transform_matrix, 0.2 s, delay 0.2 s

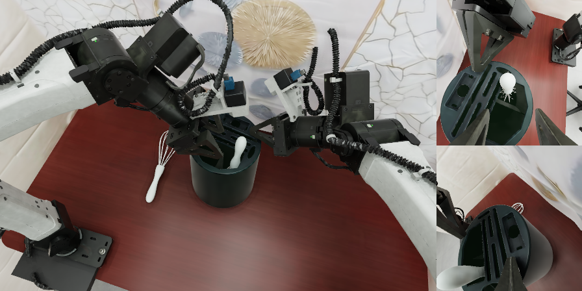R 286 -55 225, 12 85 -52, 76 -42 -50, 0. L 223 8 261, 3 -65 -76, -97 -20 13, 55. Camera -28 -64 717, 46 13 -88, 27 -96 0
right matrix: 0.637 0.761 0.122 0.286 0.335 -0.416 0.845 -0.055 0.694 -0.498 -0.520 0.225; gripper: 0.000
left matrix: 0.235 -0.972 0.029 0.223 -0.732 -0.197 -0.653 0.008 0.640 0.132 -0.757 0.261; gripper: 0.055

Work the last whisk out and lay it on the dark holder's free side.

right matrix: 0.692 0.710 0.131 0.285 0.357 -0.495 0.792 -0.066 0.627 -0.501 -0.596 0.197
left matrix: 0.187 -0.979 0.077 0.237 -0.678 -0.186 -0.711 -0.026 0.711 0.080 -0.699 0.258; gripper: 0.052
